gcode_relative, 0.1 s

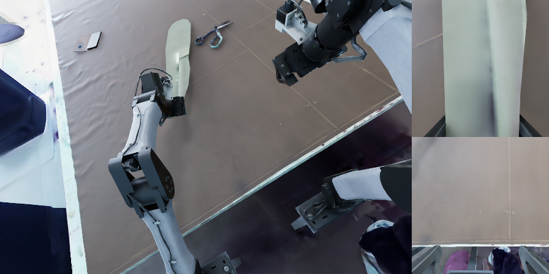R 274 -274 312, 46 -1 -89, 1 -100 1, 92. L 559 37 89, 47 -22 -85, -43 -90 0, 65. Camera 0 11 705, 52 -2 -85, -45 -86 -25

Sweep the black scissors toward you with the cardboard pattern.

T2 G91 G1 X0.0 Y0.0 Z0.0 A0.0 B0.0 C-0.6 S24.4
